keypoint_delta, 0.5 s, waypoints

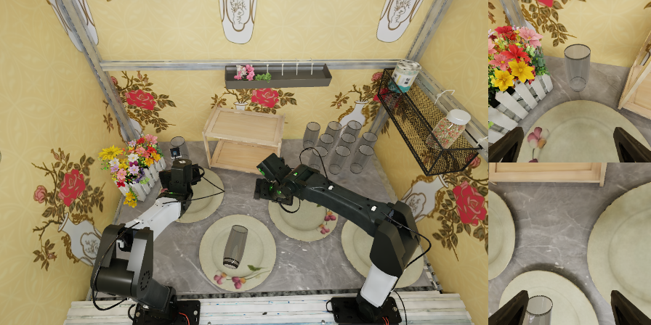R 78 733 460, -20 89 41, 97 25 -7, 83. L -253 720 565, -31 43 85, 95 7 32, 90. Camera 887, -1 77 64, 100 1 0

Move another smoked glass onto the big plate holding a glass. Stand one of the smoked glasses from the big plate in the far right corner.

R414503453497529389504513356 L526580590447443521459453473
